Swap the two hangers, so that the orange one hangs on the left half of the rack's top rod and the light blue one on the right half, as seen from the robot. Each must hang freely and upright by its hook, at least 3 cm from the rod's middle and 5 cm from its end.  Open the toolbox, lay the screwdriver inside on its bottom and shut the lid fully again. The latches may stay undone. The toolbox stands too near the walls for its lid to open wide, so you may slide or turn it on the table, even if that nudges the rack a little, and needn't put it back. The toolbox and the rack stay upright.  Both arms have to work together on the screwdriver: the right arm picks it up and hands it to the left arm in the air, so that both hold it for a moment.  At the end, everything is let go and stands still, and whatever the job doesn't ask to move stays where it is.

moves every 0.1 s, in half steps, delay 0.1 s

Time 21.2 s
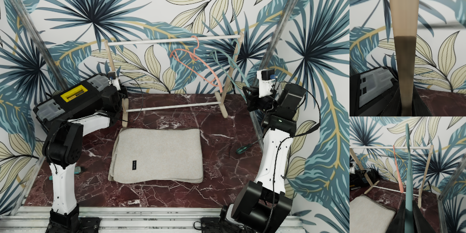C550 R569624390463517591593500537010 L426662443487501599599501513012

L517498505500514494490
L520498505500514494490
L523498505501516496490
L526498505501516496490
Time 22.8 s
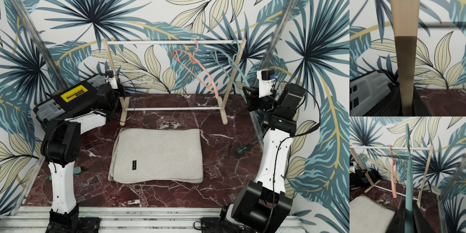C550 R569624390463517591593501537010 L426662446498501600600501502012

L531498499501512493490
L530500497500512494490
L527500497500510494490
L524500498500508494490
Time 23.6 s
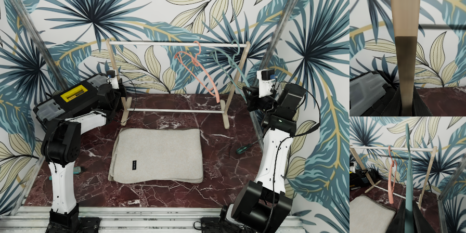C550 R569624390463517591593501537010 L429662446504501600600500496012

hold
L494500500
L492500500
L492500500
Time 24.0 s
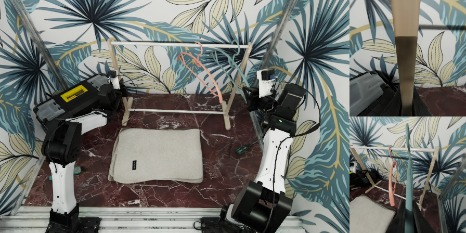C550 R569624390463517591593501537010 L430662446505501600600500495012

L492500500
L492500500
L493500502
L492500500
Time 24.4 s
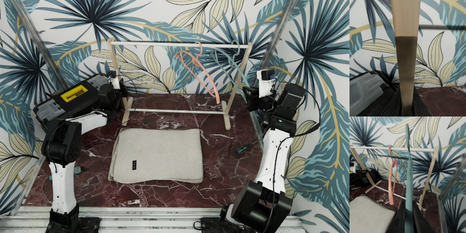C550 R569624390463517591593501537010 L430662446505501600600500495012

L494500500
L494500500
L494500500
L494500500
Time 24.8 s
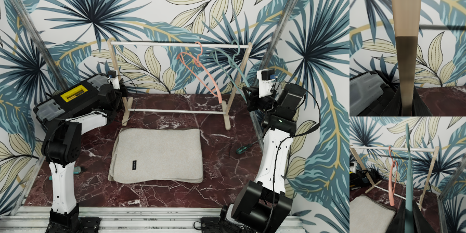C550 R569624390463517591593501537010 L430662446505501600600500495012

L494500500
L494500500
L494500500
L494500500
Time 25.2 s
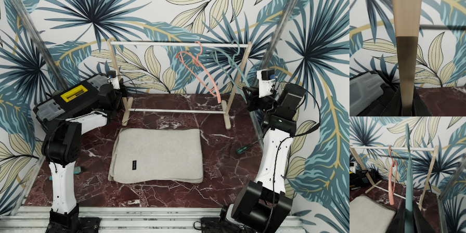C550 R569624390463517591593501537010 L430662446504501600600499496012

hold
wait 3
R512498511500494500491 L501500499
R524496525500486500491 L504500498500502500490
R529492540501482499491 L506500497
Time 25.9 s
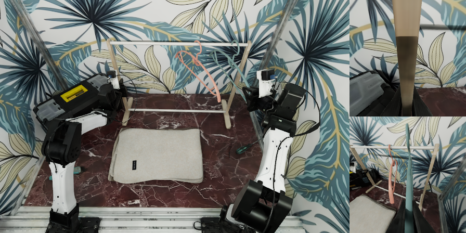C550 R570626392461519590592503539010 L430662446504501600600499496012

R523480546504480496491 L508500497
R495472544508484494491 L510500495500502503490
R473468544508488494491 L513500495
R465482544508492494491 L513500495
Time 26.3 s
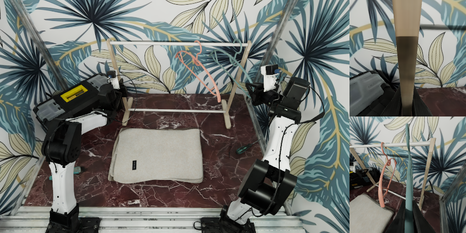C550 R574627400456520588590505544010 L430662446504501600600499496012

R462494547508494494491 L513500495
R480510539508500494491 L511500497
R494516530508504494491 L510500495
R501518520508504494491 L510500495
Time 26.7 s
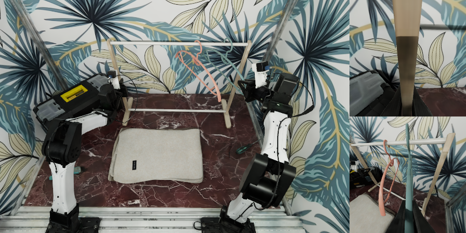C550 R568630406453520586588504548010 L430662446503501600600499497012

R501514514507504495491 L510500495
R499514513506502497491 L507500495
R498512511506502497491 L504500498
R498512509506502497491 L504500498
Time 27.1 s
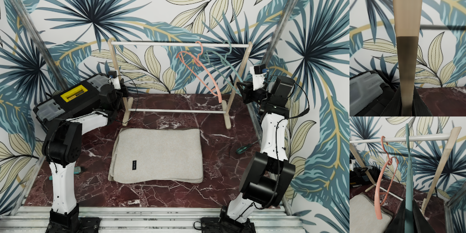C550 R568634407453519586588503547010 L431662446504501600600500496012

R499512510506502497491 L503500497
R498510509506502497491 L503500497
R498510509
R496512507
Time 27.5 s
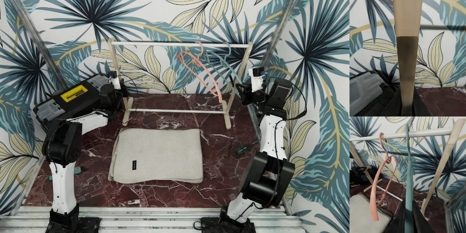C550 R568636407454518587589502546010 L431662446504501600600500496012

R497508506
R497504506
R499500504
R499500504
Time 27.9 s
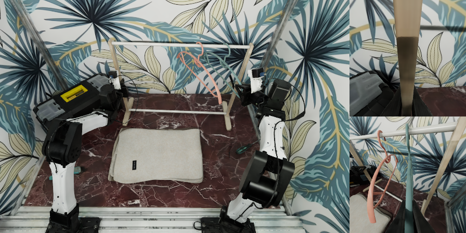C550 R568637408454518587589502546010 L431662445505501600600499495012

R499500504
R499498504
R499498504
hold
